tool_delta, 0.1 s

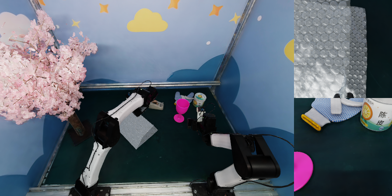R 318 743 519, -2 53 85, 100 -1 2, 97. L -73 698 555, -29 89 36, 69 -7 72, 8. Camera 812, -1 72 70, 100 1 0

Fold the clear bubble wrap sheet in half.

R500500500 L500501498500500500498
